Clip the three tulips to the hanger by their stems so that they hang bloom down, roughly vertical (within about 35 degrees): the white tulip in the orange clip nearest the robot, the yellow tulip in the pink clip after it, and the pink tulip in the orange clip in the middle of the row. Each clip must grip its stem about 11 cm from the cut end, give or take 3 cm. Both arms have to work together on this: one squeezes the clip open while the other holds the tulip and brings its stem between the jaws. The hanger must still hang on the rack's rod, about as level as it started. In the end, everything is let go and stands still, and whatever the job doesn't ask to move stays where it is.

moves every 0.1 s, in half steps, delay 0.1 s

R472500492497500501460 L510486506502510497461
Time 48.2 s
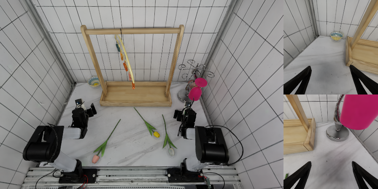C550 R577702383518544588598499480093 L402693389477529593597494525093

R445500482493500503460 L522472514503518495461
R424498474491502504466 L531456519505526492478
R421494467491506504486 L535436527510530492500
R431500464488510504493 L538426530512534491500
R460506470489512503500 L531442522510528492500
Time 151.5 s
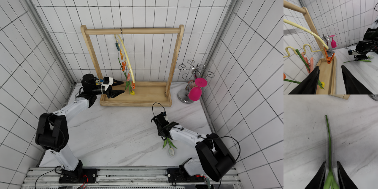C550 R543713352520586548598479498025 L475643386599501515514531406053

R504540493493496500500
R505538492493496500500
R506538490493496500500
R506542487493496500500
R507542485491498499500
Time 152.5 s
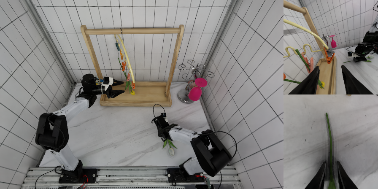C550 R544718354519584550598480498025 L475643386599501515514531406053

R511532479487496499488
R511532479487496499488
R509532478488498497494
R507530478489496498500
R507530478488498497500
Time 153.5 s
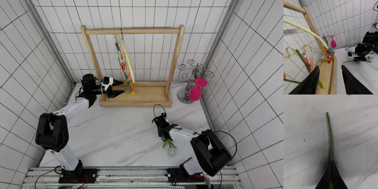C550 R544718354519585550598480498003 L475643386599501515514531406053

R508528479489498498500
R508528479489498498500
R505528480489498498498
R505528480489498498498
R505528480489498498498
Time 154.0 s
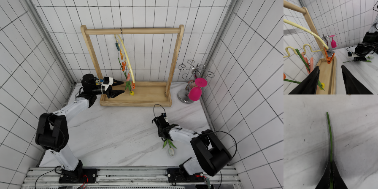C550 R544718354519585550598480498003 L475643386599501515514531406053

R508528479489498498498
R508528479489498498498
R508526479489498498498
R505526480489498498498
R505526480489498498498
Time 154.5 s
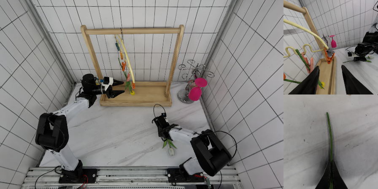C550 R544718354519585550598480498003 L475643386599501515514531406053

R505526480489498498498
R508526479489498498498
R505526480489498498498
R505526480489498498498
R507526478489498498498
R508526479489498498498
R508526479489498498498
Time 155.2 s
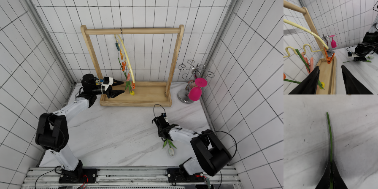C550 R544718354519585550598480498003 L475643386599501515514531406053

R507526478489498498498
R505526480489498498498
R505496480489496498498 L504506505502504501500
R507466478489496498498 L511510509504508500500
R505466480489496498498 L509510508504508500500
R502444489495490504498 L506510501504506500500
R497430501502482508498 L502502497504504500500
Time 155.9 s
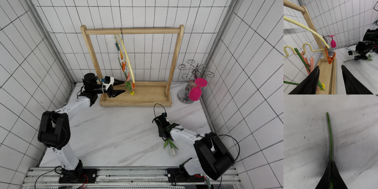C550 R545715352519586548598479500003 L476644388599501512512530405053

R491428511508470514498 L500498496504502500500
R483432523513460517498
R475446529515452517498
R467450538517448518498
R460448546522444518498
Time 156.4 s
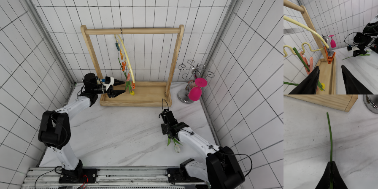C550 R545705354504584553598487514003 L476644388599501512511531406053

R457446551526442519498
R453438556531440519498
R449432560533440518498
R446426563536440518498
R444426567537440516498
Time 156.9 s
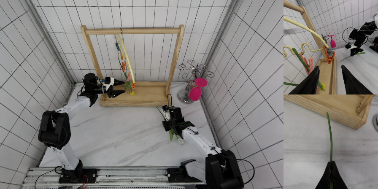C550 R541700362480578559591493540003 L476644388599501511511532406053

R448428564538440514498
R448430562539440513498
R450428558542440512498
R448428557543440510498
R450428554543442510498
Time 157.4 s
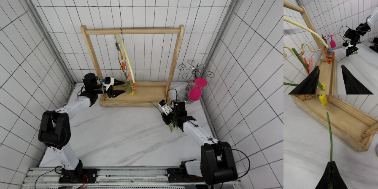C550 R535692372457567560576491565003 L476644388599501511510532406053

R449428551546444510498
R451432545547444508498
R450434542547446508498
R440436540543446510498
R433436539541448514498
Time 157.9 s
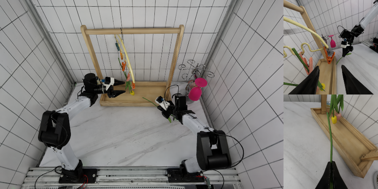C550 R528686381437554556555479581003 L476644388599501511510532406053

R420436537532452520498
R411436534522454525498
R418442522516462524498
R417444516510464530498
R415444511505466538498
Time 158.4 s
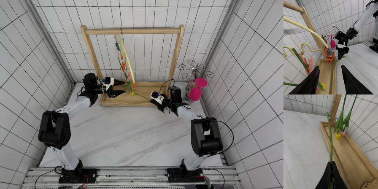C550 R515680389421541546537473589003 L476644388599501511510532406053

R433452510503472533498
R432450503501472536498
R432440500498472541498
R426430501499468547498
R426428498498464548498
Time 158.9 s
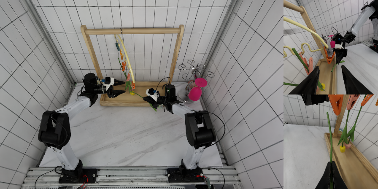C550 R503676391409525533529483594003 L476644388599501511510532406053

R448436496501470536498
R458432495503470533498
R465432492504470531498
R466438493504468528498
R469450490502470523498
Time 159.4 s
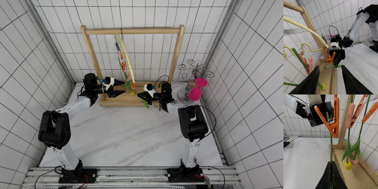C550 R494668393402506519518491598003 L476644388599501511510532406053

R474454489504472519498
R480456487504476517498
R483462489505478515498
R487472490504484509498
R489474491504486509498
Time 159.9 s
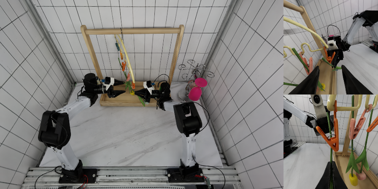C550 R490662392400495506506493600003 L477644388599501511510532406053

R486476492504484509498
R485476493504484509498
R490486494503488507498
R494488491502492504498
R495490492503494502498
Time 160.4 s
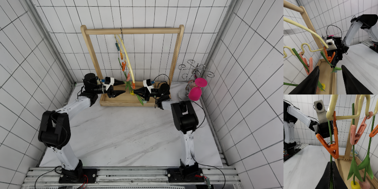C550 R488660392401490499500493600003 L476644387599501511510532406053

R496492495
R495496497
R495498497
R496498500
R496498500
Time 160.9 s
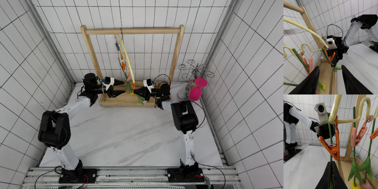C550 R488659391401489499499493600003 L476644387599501511510532406053

R496500500
R494500499
R496500500
R496500500
R496500500
R496500500
R496500500
R496502500
R497502498
hold
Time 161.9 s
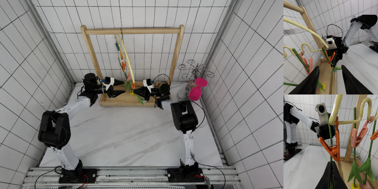C550 R488658391401489497498492600003 L476644387599501511510532406053

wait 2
R499502502498500499498 L526500504502502501500
R500504504496502500498 L545500507503504499500
R501504506 L553500509
R500504507494502499498 L548504518503502499500
R500506507494502499498 L537514528
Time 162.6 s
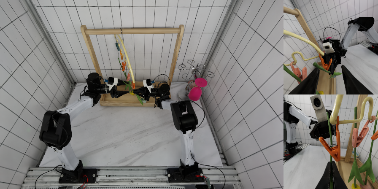C550 R488659391401489497498492600003 L483642385600500506506534406053

R502506508494502499498 L533518530
R502504508494504499498 L529516530499498502500
R502504508 L524514526
R502502508 L520514524
R503500507 L518520523
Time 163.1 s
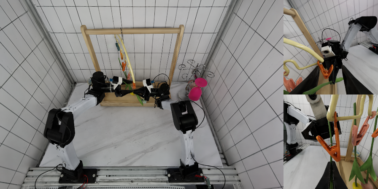C550 R488659392401490497498495600003 L488641386600500505504535407053

R503498507 L521524523
R503498507 L520524524
R503498507 L516522524
R503498507 L513520525
R503498507 L510520525
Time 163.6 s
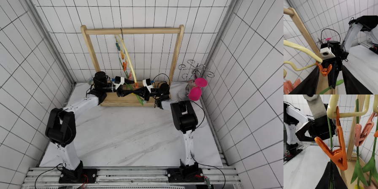C550 R488660392400490498498496600003 L491642386600500505504535407053

R504498505 L509520524
R504496505 L507522523
R502496504 L505522522
R502496504 L505522522
R502496504 L506522520
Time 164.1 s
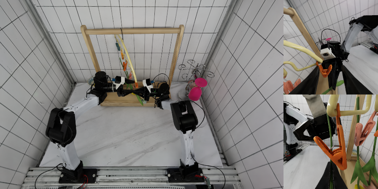C550 R488660392400491498498496600003 L491642386600500505504536407053

R503496502 L505522522
R503496502 L506522520
R503496502 L506522520
R503496502 L505522522
R503496502 L505522522
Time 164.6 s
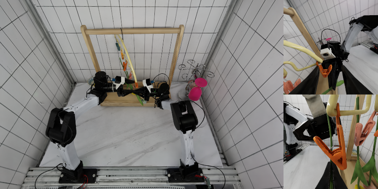C550 R488660392400491498498496600003 L491642386600500505504536407053

R502496501 L506522520
R502496501 L506522520
R502496501 L505522522
L506522520
R500496500 L506522520
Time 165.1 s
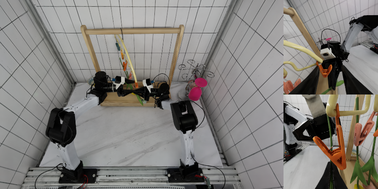C550 R488660392400490499499496600003 L491642386600500505505536407053

R500496500 L506522520
R501496498 L506522520
R501496498 L506522520
L506518518
L503512511
L501500506
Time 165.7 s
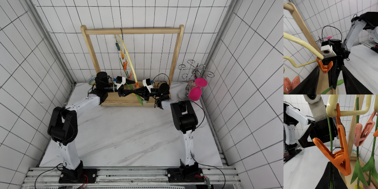C550 R488660393400490499499496600003 L492645388600501506506534406053

L501494503
L499494502
L499496502
hold
hold
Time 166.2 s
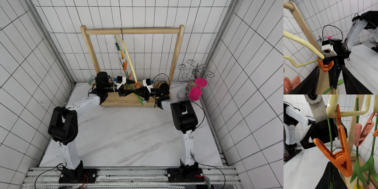C550 R488660393400490499499496600003 L492645389600501507506534406053

hold
R501496498
R501496498
R501494498
R501496498
R501494498
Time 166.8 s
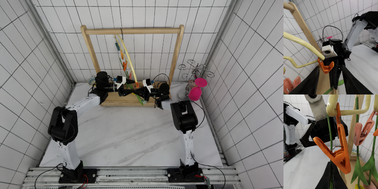C550 R488660393400490499499496600003 L492644389600501507506534406053

R499494497
R499494497
R501496498
R501494498
R501494498
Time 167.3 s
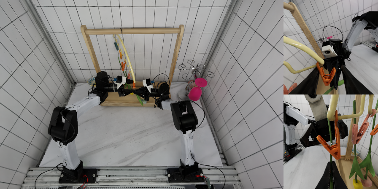C550 R488660393400490499499497600003 L492644389600501507506534406053

R499494497
R501494498
R501494498
R501494498
R499494497
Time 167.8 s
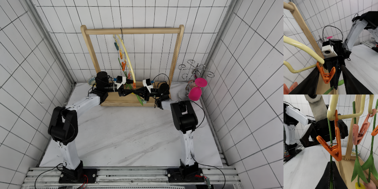C550 R488660393400490499499497600003 L492644389600501507506534406053

R499494497
R501494498
R501496498
R500496500
R499496497
